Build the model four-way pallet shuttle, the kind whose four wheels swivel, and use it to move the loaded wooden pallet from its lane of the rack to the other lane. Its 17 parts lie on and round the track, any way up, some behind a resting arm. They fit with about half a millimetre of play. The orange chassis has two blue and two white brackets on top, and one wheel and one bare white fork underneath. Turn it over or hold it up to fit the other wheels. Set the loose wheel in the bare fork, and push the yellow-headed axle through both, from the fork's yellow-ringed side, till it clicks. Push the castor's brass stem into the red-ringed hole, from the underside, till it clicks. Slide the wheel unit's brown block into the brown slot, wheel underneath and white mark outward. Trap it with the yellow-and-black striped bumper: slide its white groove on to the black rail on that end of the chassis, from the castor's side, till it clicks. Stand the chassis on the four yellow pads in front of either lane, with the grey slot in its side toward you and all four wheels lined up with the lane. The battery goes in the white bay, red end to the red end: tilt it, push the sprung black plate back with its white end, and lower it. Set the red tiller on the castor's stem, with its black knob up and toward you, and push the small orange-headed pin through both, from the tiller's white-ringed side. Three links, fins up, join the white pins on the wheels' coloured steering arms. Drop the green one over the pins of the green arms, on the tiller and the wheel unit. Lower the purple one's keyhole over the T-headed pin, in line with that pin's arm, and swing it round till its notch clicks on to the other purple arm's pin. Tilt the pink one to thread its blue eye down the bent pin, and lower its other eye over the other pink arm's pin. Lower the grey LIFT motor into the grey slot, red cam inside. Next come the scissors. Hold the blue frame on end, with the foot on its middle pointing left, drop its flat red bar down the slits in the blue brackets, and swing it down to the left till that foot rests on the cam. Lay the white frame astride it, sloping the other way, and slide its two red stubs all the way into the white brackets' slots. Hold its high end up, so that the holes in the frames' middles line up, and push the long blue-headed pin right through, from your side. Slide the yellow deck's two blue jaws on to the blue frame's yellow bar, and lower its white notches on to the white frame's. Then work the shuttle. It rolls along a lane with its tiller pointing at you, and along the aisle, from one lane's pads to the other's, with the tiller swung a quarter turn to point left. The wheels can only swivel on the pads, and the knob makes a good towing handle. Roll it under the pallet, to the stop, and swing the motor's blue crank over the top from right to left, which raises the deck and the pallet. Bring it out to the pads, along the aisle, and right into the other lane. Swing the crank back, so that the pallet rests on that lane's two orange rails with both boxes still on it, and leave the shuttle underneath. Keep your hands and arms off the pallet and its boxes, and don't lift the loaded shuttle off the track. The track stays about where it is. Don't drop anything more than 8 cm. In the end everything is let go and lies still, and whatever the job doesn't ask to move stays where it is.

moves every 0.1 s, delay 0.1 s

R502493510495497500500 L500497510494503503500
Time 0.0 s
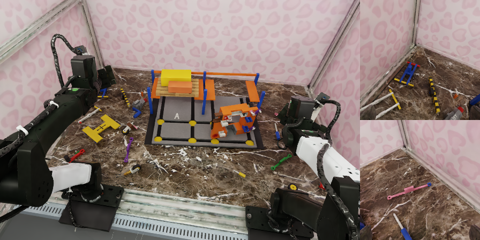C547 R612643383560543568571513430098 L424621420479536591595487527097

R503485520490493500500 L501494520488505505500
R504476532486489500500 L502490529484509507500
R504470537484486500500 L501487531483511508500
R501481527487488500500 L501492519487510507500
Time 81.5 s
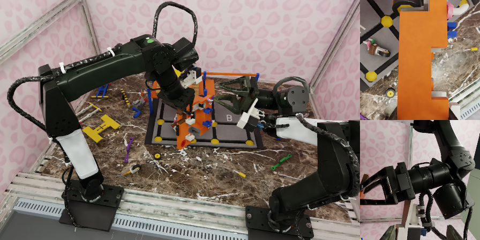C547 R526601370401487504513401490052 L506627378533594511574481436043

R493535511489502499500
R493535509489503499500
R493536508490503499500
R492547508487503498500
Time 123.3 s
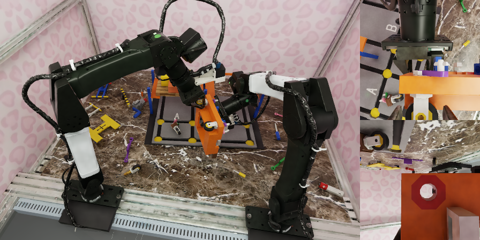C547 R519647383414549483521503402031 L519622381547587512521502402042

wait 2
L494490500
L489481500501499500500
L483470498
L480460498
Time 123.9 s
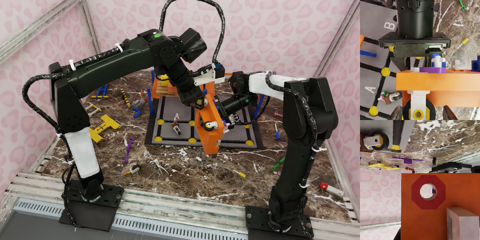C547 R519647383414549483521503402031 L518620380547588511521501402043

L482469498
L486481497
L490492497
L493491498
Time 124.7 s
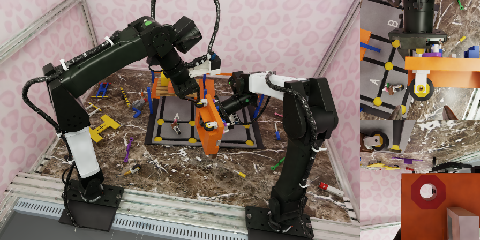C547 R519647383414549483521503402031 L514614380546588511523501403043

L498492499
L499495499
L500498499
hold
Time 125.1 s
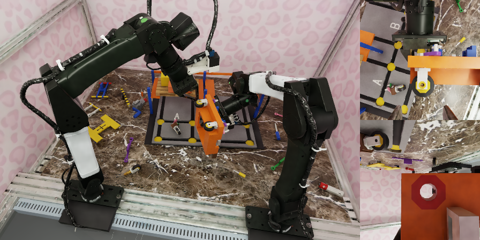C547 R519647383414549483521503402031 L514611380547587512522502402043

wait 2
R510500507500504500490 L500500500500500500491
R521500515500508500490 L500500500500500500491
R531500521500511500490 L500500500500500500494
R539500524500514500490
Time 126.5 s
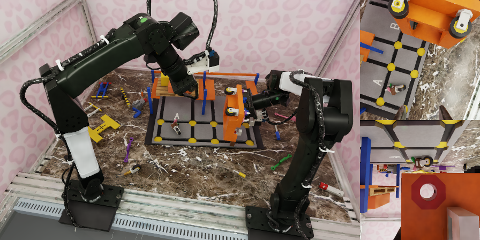C547 R548648399414549513487503401031 L514611380547587512522502402034

R541499510500513500490 L516511497500506502500
R541499509500512500490 L522515496500508503500
R539499507500512500490 L531527494500511505500
R537499505501511500490 L537534494500513507500
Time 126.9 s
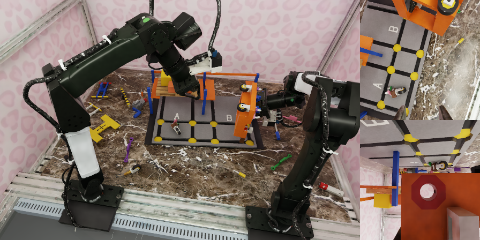C547 R562648402417549526472502404031 L516612379547587511517503402034

R534499505501510500490 L540536494501514506500
R528499503501508500490 L541535494501514505500
R523499502501507500490 L539535492501515504500
R520499502501506500490 L539535491502515504500
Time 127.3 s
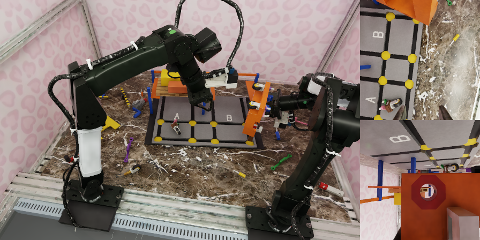C547 R573648404420549535461502408031 L527622376542591504503503400034

R514499501501504501490 L529527493501511503500
R511499501500503501490 L528529491501511503500
R510499500500503501490 L528531489501511503500
R510498501501503501490 L533536486501513504500
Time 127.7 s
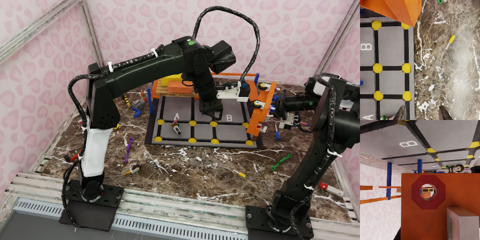C547 R578648404422549539456502410031 L535629374539592500491504400034

R509498501 L527532489501511504500
R505498501 L525534488501511504500
R502498501 L524535487501511504500
R500498502 L528539483501513504500
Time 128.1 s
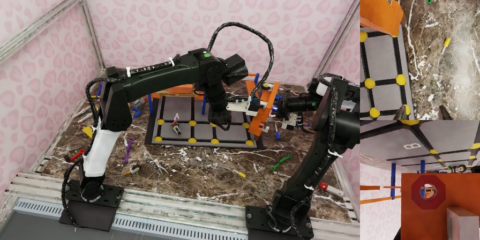C547 R580648404423549541454502411031 L542638370536593496479504402034

R500498501 L523534486500510504500
R501498501 L520537485500510504500
R500498501 L520538484500511504500
R500498501 L523541480500513504500
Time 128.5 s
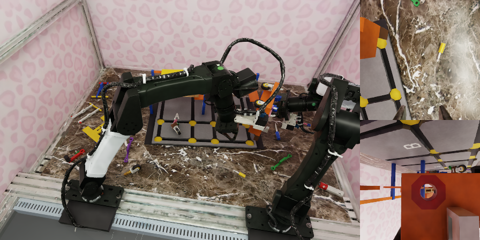C547 R580648404423549541454502411031 L548646365532594493469504405034

R500499501 L519537483500510504500
R500499501 L516540481500510505500
R500499501 L514537482500510504500
R500499501 L515537482500510504500
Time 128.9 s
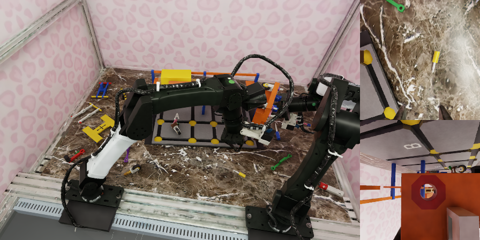C547 R580648404423549541454503411031 L553655360529595491459503409034

L512534484500508504500
L510531486500507504500
L507527488500506503500
L507525489500506503500
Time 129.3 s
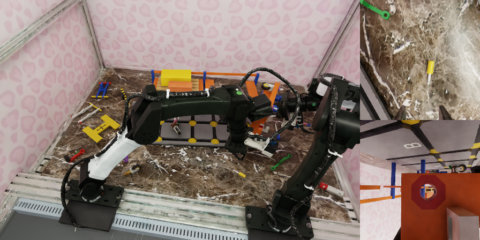C547 R580648404423549541454503411031 L556661356526596489452503413034

L505526489499505504500
L504525490499504504500
L502525491499504504500
L502523491499504504500
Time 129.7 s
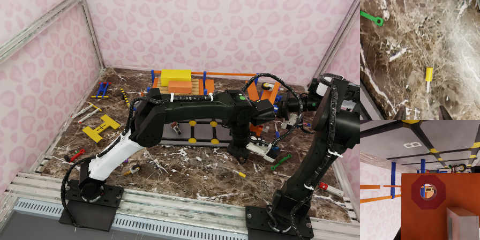C547 R580648404423548541454503411031 L558664354525596488448503415034

L502523491499504504500
L502525490499504504500
L501523491499503504500
L500520492499502504500
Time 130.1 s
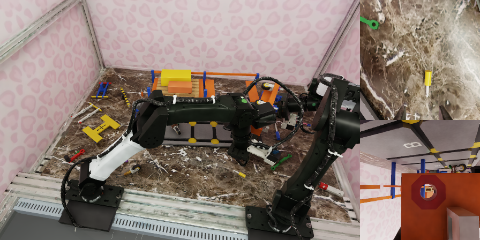C547 R580648404423548541454503411031 L559666353525596488446503416034

L499518494499501504500
L499518495499501504500
L499517495499501504500
L499518495499501504500
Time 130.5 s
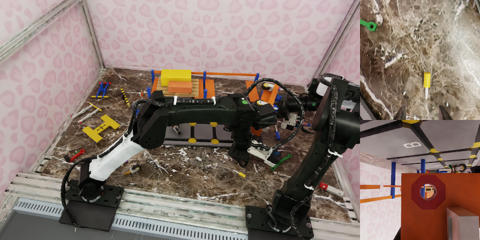C547 R580648404423548541454503411031 L559667352524596488445503417034

L498516495499501504500
L498510496
L498503498
hold
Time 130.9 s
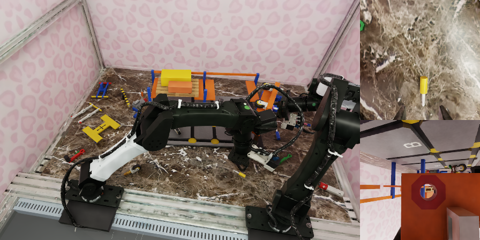C547 R580648404423548541454503411031 L559671351521597487444501417034

L499499500
L499499500
hold
L499499500
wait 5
L502509499
L504518498
L505520498
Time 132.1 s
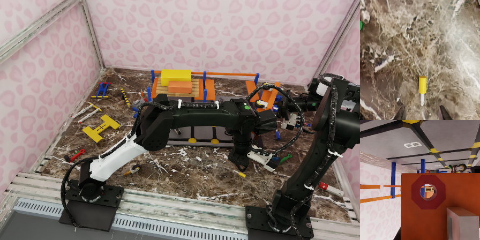C547 R580648404423548541454503411031 L559671351521597487444501417034

L504526496499501500500
L503528496
L503527496
L503522497
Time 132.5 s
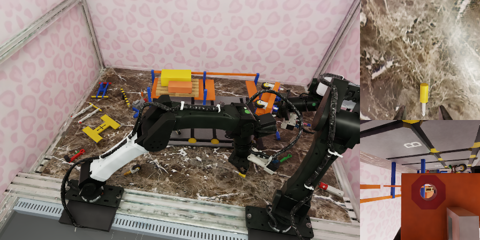C547 R580648404423548541454503411031 L560676350522597486444501417034

L503519496
L502518496
L501519496
L499519497
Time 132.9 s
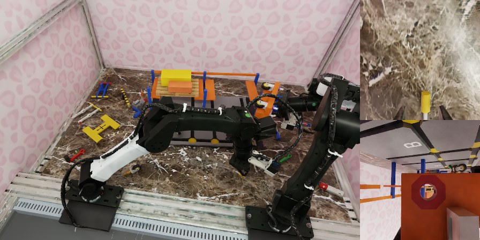C547 R580648404423548541454503411031 L562678350523596486443502418034

L499520497
L500519497
L500517497
L499515497
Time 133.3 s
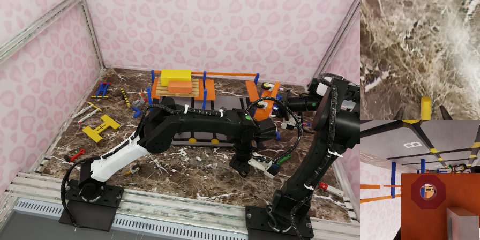C547 R580648404423548541454503411031 L562681350523596486443502418034

L498513498
L498511498
L498510498
L498507499
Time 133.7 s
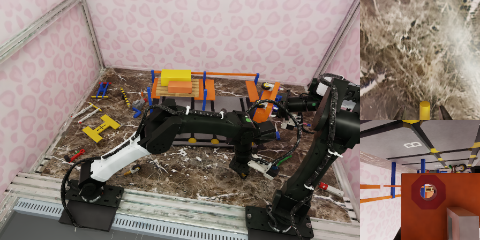C547 R580648404423548541454503411031 L562683349522597486443501418034

L499504499
hold
hold
hold
